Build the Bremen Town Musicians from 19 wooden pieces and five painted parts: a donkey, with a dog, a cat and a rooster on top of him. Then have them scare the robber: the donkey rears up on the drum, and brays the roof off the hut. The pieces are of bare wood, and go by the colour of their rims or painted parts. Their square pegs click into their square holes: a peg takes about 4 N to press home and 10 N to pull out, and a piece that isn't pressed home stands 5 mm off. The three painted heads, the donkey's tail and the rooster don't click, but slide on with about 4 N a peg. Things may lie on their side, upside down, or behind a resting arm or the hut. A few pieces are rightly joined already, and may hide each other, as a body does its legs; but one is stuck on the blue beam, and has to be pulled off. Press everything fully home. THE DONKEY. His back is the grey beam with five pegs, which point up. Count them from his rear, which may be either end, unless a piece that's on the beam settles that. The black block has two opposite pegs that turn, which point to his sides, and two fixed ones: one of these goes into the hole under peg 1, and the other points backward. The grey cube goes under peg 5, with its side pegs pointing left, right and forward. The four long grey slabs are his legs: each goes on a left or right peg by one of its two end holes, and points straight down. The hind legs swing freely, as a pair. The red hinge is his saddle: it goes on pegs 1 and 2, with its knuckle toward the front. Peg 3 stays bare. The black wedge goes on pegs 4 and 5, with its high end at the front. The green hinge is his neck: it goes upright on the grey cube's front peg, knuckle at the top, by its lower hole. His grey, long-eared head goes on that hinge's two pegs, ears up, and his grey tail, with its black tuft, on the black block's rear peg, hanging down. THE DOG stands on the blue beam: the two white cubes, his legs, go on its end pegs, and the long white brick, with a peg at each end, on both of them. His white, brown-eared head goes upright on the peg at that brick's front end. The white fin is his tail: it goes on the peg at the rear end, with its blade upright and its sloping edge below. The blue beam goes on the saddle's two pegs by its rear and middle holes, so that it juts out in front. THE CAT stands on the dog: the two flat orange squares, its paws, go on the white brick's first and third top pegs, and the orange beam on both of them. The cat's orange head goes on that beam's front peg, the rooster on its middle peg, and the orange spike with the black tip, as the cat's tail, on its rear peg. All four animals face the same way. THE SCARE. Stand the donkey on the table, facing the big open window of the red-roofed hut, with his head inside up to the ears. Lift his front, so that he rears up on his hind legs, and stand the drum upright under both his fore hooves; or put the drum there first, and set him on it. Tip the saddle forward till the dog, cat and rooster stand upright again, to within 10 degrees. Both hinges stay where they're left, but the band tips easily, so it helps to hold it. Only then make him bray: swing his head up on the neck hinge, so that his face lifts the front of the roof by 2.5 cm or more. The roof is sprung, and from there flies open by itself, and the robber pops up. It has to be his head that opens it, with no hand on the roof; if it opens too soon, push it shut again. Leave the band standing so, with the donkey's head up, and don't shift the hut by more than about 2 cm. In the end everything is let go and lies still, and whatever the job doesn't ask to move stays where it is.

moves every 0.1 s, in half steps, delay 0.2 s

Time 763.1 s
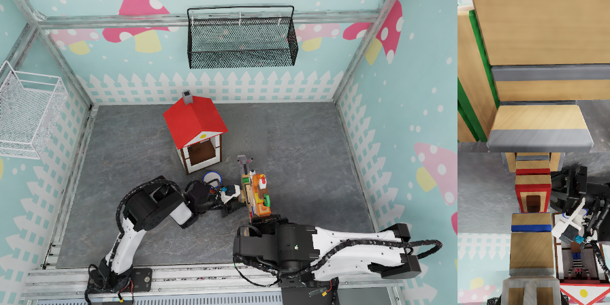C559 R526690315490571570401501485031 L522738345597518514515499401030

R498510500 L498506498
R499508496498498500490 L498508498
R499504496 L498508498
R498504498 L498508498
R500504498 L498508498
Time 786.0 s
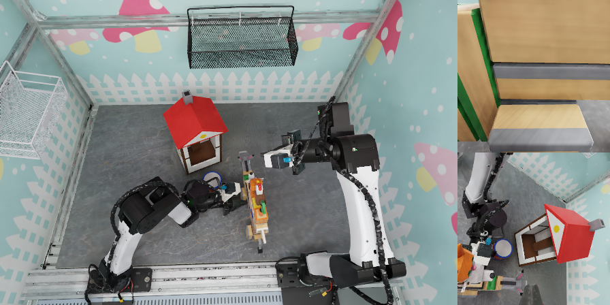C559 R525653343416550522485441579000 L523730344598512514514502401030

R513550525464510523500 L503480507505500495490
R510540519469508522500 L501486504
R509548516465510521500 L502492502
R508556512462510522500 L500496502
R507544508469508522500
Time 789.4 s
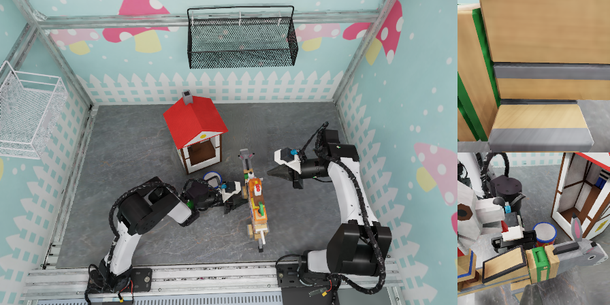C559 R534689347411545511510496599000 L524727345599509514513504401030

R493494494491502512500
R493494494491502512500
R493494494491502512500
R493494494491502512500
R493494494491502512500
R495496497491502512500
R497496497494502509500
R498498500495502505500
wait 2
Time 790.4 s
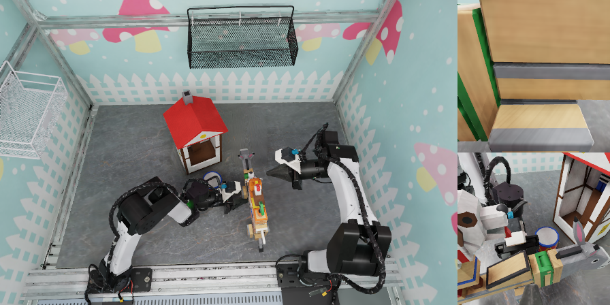C559 R533688347410541510511499599000 L524727345599509514513504401030

L498498500500498500490
L495498497
L491494496504494501490
L485490495505494503490
L477486491507490506490
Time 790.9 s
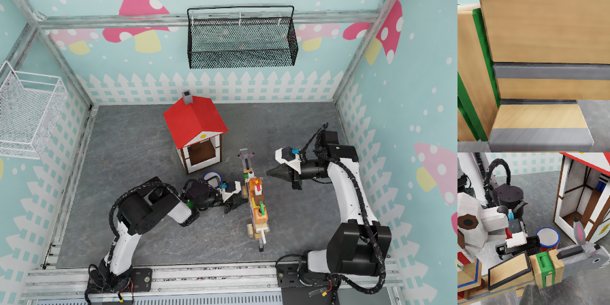C559 R533688347409541510511501599000 L524726345599509515514504401030

L472488488507490508490
L468492487506488510490
L467498484508488512490
L465504484508488512490
L465506482507488514490
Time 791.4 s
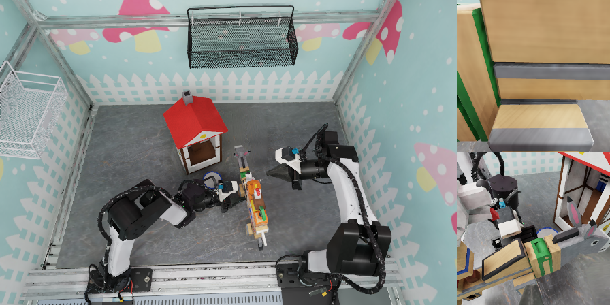C559 R533688347409541510511501599000 L519721345597509522521511403030

L465506482507488514490
L463506482507488514490
L463506484508488512490
L463508484508488512490
L463510484510488512490
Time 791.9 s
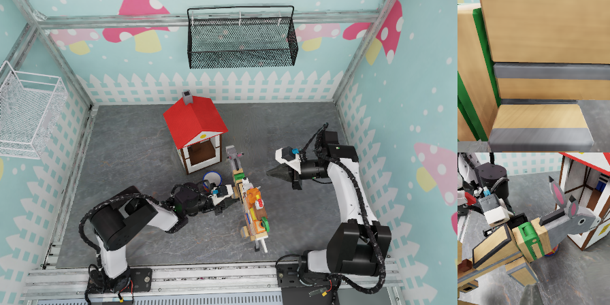C559 R533688347409541510511501599000 L513718343594513530527519406030

L463508484509488514490
L463508484510488512490
L462508486512488513490
L462510488512490511490
L459512489512490513490
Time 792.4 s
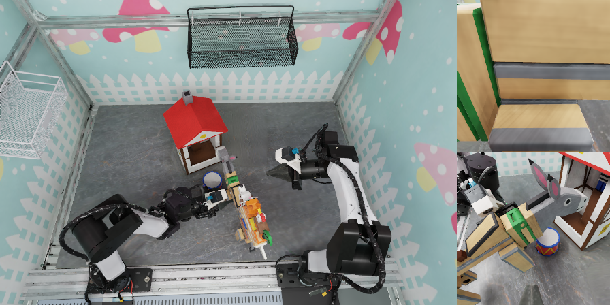C559 R533688347409541510511501599000 L506716341591516539533529410030

L460512495512490511490
L461512500512490509490
L471512500509494506490
L474516505505494505490
L478510507503496503490
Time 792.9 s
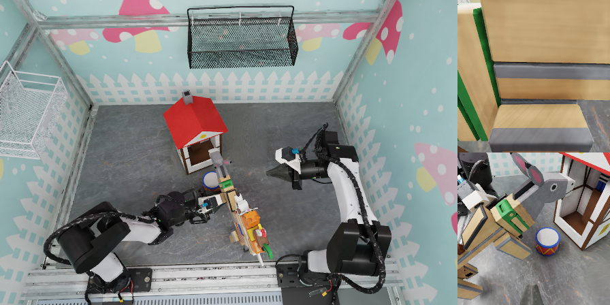C559 R533688347409541510511501599000 L501716340588518544535539415030

L480508508
L482510508
L484512507
L489514502
L495514497497504497490
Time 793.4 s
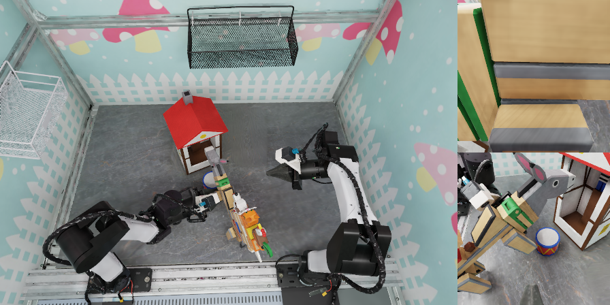C559 R533688347409541510511501599000 L498717343586519548537543417030

L498514491497506497490
L501514488497506497490
L501514488497506497490
L500514490497506497490
L500514490497506497490
L500514490497506497490
L500514490497506497490
L500514490495506497490
L500512490495506497490
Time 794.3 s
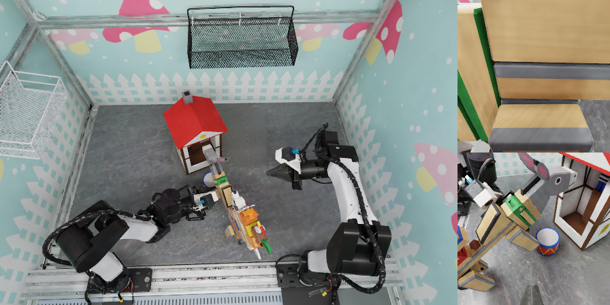C559 R533688347409541510511501599000 L497717344585518549537544418030

L500508492497504497490
L499504494
L499506494
L499510494
L499510496
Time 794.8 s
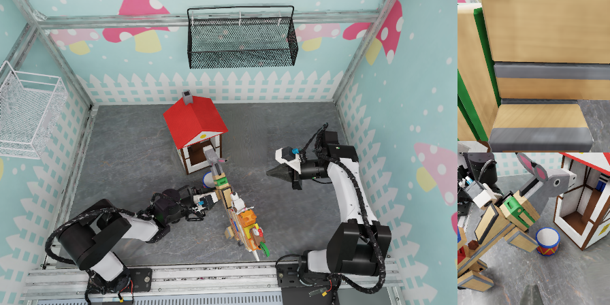C559 R533688347409541510511501599000 L497717344586518547536544418030

L497510495
L497510493
L497510493
L496510501
L494512507
L490512516495500497490
L491512523495500497490
L490508528495500495490
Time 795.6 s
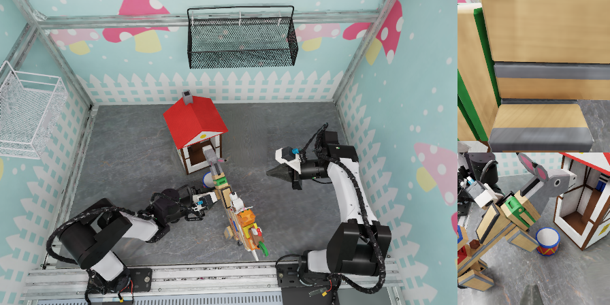C559 R533688347409541510511501599000 L496718345586518547536543417030

L492504535497500493490
L493494540498502491490
L493488541500504492490
L493488540499504494490
L494490536499506494490
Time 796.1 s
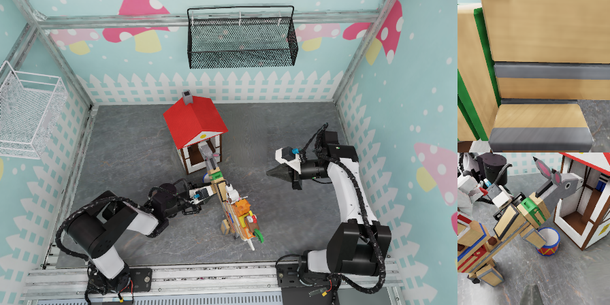C559 R533688347409541510511501599000 L492721352585519549539541418030

L496498530497506495490
L497502524497506497490
L500504518496506499490
L501504515496506499490
L505508507496506499490
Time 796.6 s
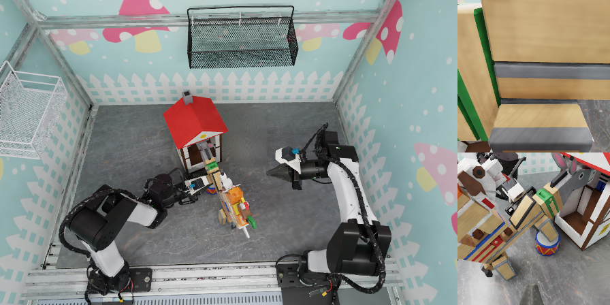C559 R533688347409541510511501599000 L489719359585516550540541418030

L505516503494506501490
L506520499494504501490
L506520501
L503518503
L504520501
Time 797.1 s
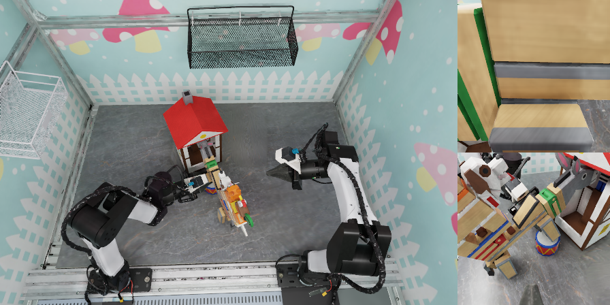C559 R533688347409541510511501599000 L489720360586516548539541417030

L502522502496502501490
L500528502493502503490
L498536500489502506490
L497546495484502509490
L498554491479502510490
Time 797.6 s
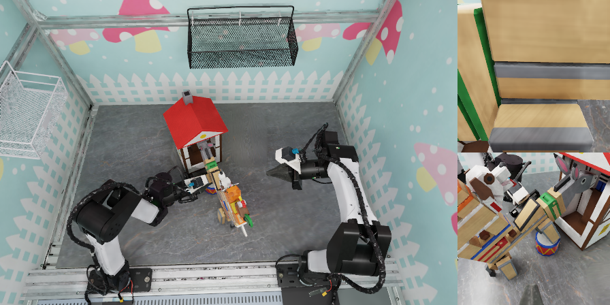C559 R533688347409541510511501599000 L489722360586516548539541417030

L496562489477502511490
L496560489479502512490
L496558489479502512490
L500546492485502511490
L501534494488502508490
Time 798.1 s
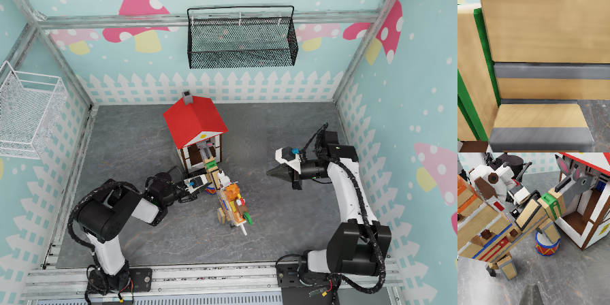C559 R533688347409541510511501599000 L489723361586516548539539417030

L503524497492502507490
L504512499497502503490
L504514499495502503490
L505514497495502503490
L504514499495502503490
L504514499495502503490
L504514499495502503490
L505514497495504503490
L505514497495504503490
L505514497495502503490
L502516498495502503490
L502516498495502503490
L502516498495502503490
L502514498495502503490
L502514498495502503490
L502516498495502503490
L502516498495502503490
L502516498495502503490
L500516498495500505490
L500516498495500505490
L500516498495500505490
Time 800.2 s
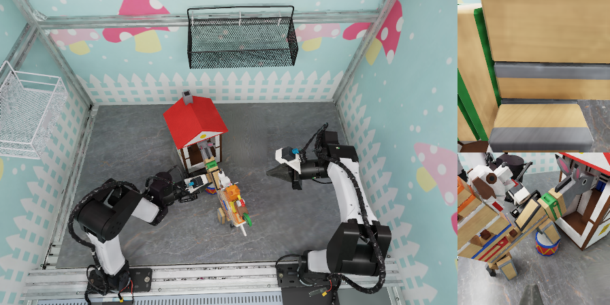C559 R533688347409541510511501599000 L489723361587516547538540417030

L500514498495500505490
L500514498495500505490
L500516498495500505490
L498516498495500505490
L498516498495500505490
L500514498495500505490
R498504483494500501500 L500514498495500503490
R495508466489500502500 L500514498495500503490
R491512439479502504500 L500514498
R487508417472504504500 L500514498
R490496434479504504500 L500514500
R486496431474504505500 L498514500
R485500427468504505500 L498512500
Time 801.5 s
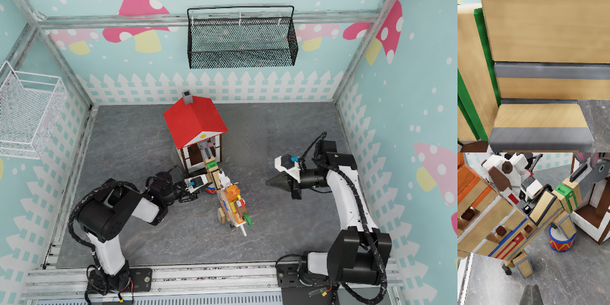C559 R532692339409541507512511599000 L489723361587516547538540417030

R483504418464502506500 L498512498498500502490
R478496411463500508500 L498512500
R475490407461500510500 L498512500
R477490411461500510500 L498510498
R473480410463500510500 L498508498
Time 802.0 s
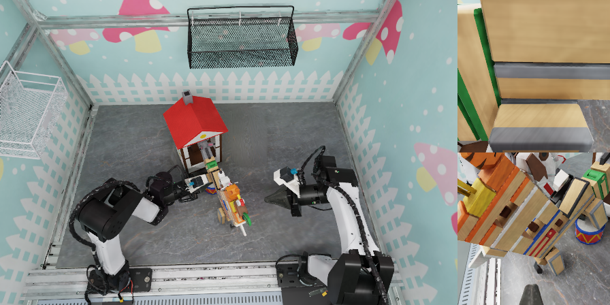C559 R530693325408540502514527595000 L489723361587516547538539416030

R470474414463498510500 L498508498500500502490
R472474420465498511500 L498508498
R464486447472500508500 L498508498
R459500473478502505500 L498508498
R461502491487502505500 L498508498
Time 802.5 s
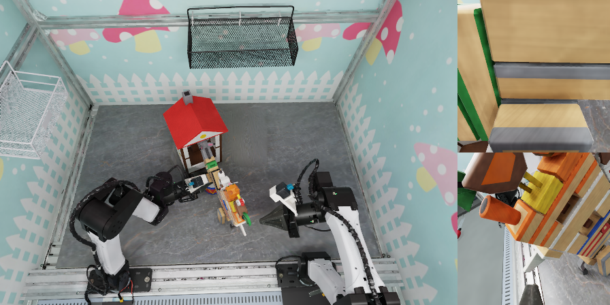C559 R525690309407536494511544589000 L489723361587515547538539417030

R465498511493506505500 L498508498
R469498522495508503500 L498508498
R471502520498506502500 L498508498
R475500519504506499500 L498508498
R479498520506508499500 L498508498
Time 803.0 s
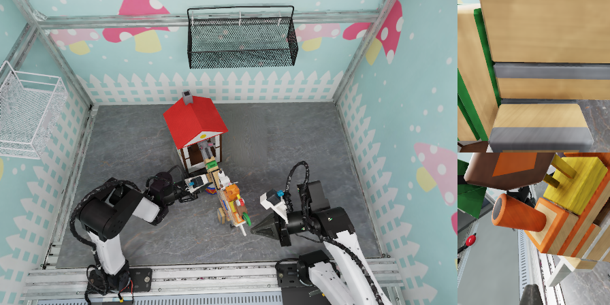C559 R519692303406532489508553585000 L489723361587515547538540417030

R482498517509506498500 L498508498
R480498516511506498500 L498508498
R480500516511506498500 L498508498
R484500515510506500500 L498508498
R490496518512506501500 L498508498
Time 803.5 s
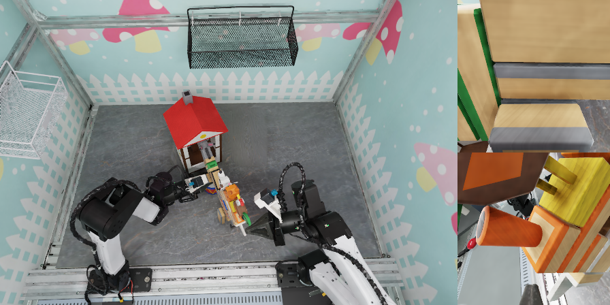C559 R515693304406532489509555583000 L489723361587515547538540417030

R494492517512506501500 L498508498
R495492515512504501500 L498508498
R495492513512504501500 L498508498
R495492511512504501500 L498506498
R495492511512504501500 L498506498
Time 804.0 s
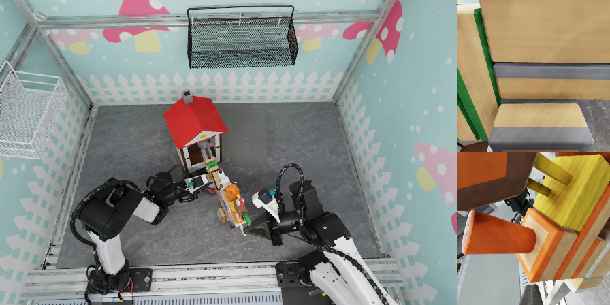C559 R514694304406533490510555583000 L489723361587515547538540417030

R495492511512502501500 L498506498
R496492509514502501500 L498506498
R496492509514502501500 L498506498
R496492509514502501500 L498506498
R496492509514502501500 L498506500
R496492509514502501500 L498506498
R496494509512502501500 L498506498
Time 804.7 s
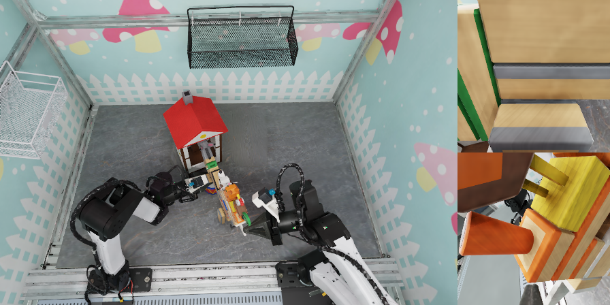C559 R514693304406533490511555583000 L489723361587515547538541417030

R496496507508502502500 L498506498
R499496506 L498506498
R500498502 L498506498
L498506500
L498506500
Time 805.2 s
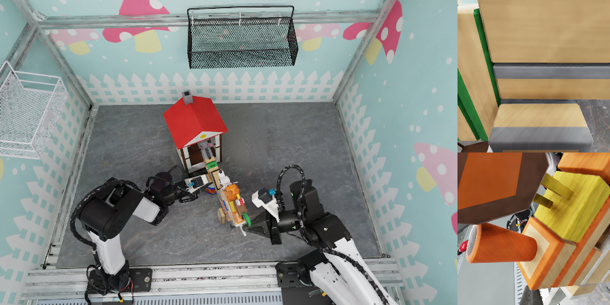C559 R513693305406533493511551585000 L489723361587515547538541417030

L498506500
L498506498
L498506498
L498506498
L498506498
L498506498
L498506498
R498492508 L498510498
R497486514 L498514500
R494476519 L498516498
R491464521 L498520498495500503490
R491458521 L498520498493500503490
R491460521 L498520498493500505490
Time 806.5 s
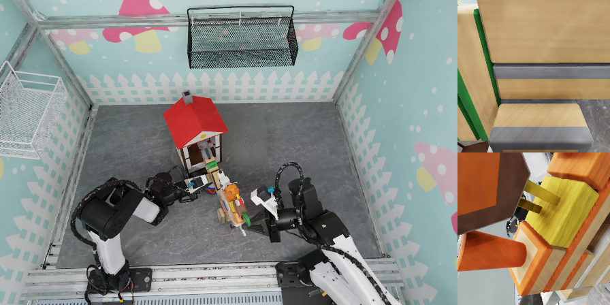C559 R513692307406533492512552584000 L489723361587514547538541417030

R491460523 L498520498493500505490
R491460525 L498520498493500505490
R491462525 L498520498493500505490
R491462525 L498520498493500505490
R489464524 L498520498493500503490
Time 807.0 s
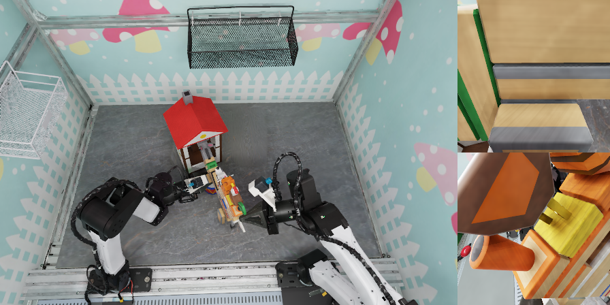C559 R511687311406533492512552585000 L489723361587514547538541417030

R489466524 L498520498493500503490
R492474519 L498520498493500503490
R492474517 L498520498493500503490
R492476517 L498520498493500503490
R492474519 L498518498493500505490
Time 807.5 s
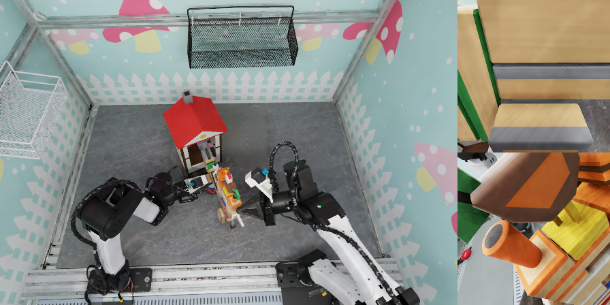C559 R509684316406533492512553584000 L489723361587514547538541417030

R494476517 L498518498493500505490
R495480511 L500514500495500503490
R499482506 L500512500
R499484504 L500508500498500502490
R499484504 L502504500
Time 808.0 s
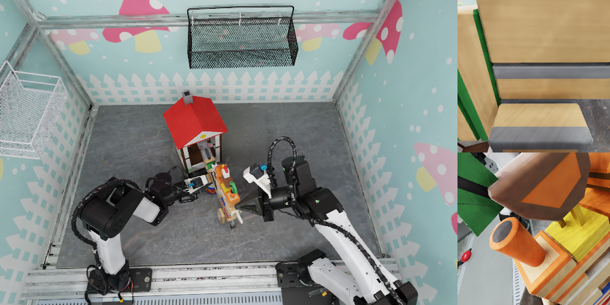C559 R508682318406533492512553584000 L489723361587514547538541417030

R499484504 L502504502
R499484504 L502504500
R499484504 L500504502
R499486504 L502504502
R499492504 L502504500
L500504500
L502504502
L500504502
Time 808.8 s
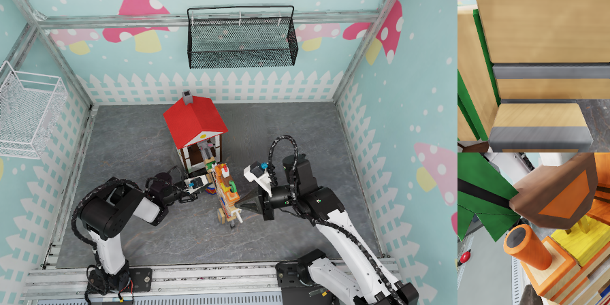C559 R508680318406533493511551585000 L489723361587514547538541417030

L502504500
L502504500
L502504500
L500504502
L500504502
L500504502
L502504500
L502504500
L502504500
L500504502
L500504502
L500504502
L500504500
L502504500
R520502494 L500502500
R539502492 L500500500500500500490
R550504497
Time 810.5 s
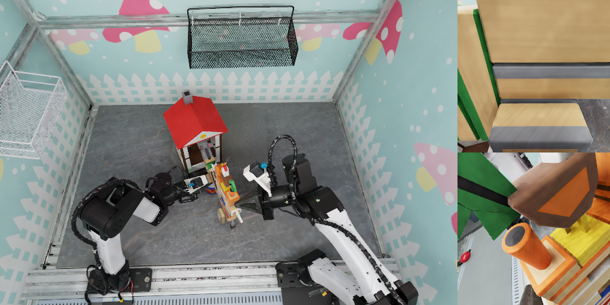C559 R508680318406533493511551585000 L489723361587514547538541417030

R549506499
R542514505498492502500
R537518510496490501500
R525526526501492506500
R514528540508492510500
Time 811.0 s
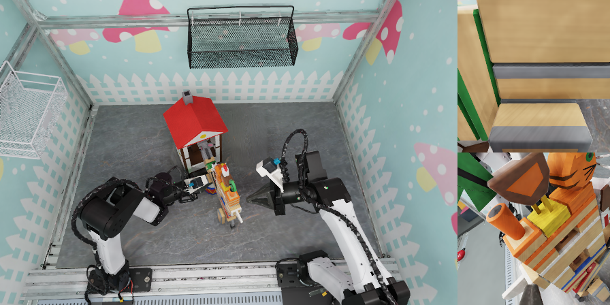C559 R517682323406535496515550585000 L489723361587514547538541417030

R506526538510494510500
R498526549515496514500
R491526559523498515500
R486528563525500518500
R485532560523502517500
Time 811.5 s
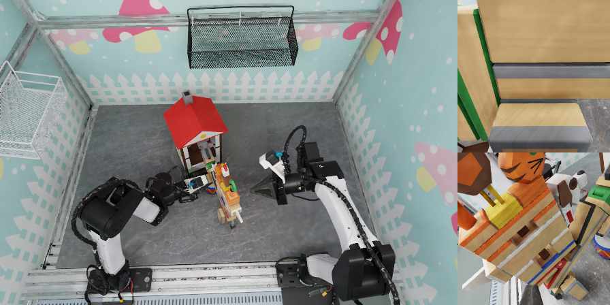C559 R519688333406533495512546588000 L489723361587514547538541417030

R486528552521502517500
R485522550519502516500
R484520546519502516500
R485522542517500516500
R484520537515500516500
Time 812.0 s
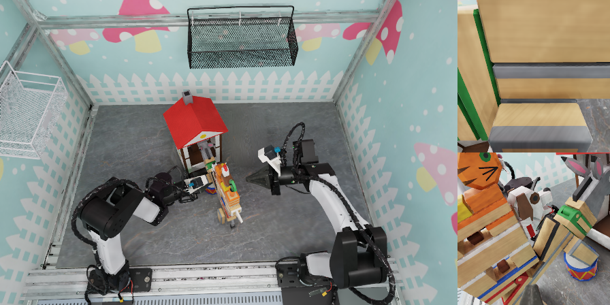C559 R517694345403526502510531594000 L489723361587514547538541417030

R482516535515500514500
R481516529515498514500
R482512527515498514500
R481514529516498512500
R482516527516500512500
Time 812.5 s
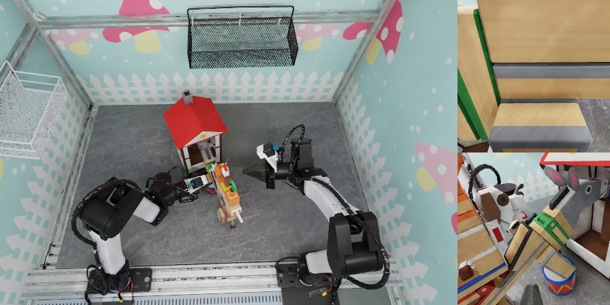C559 R515698354402517507510519598000 L489723361587514547538541417030

R480516526518500512500
R480516526518500512500
R480512526518500512500
R480510526518500512500
R478512528520502513500
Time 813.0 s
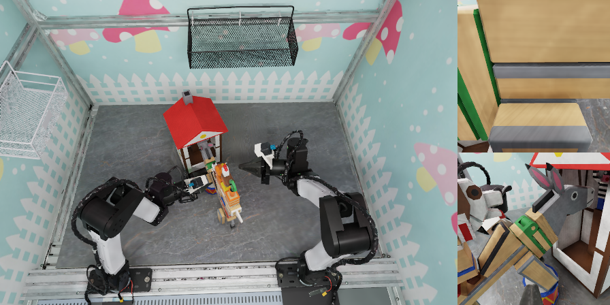C559 R512702360401511509510511599000 L489723361587514547538541417030

R475514529520502511500
R472514535522504513500
R470508543526506514500
R455504554532508515500
R444500559533510517500
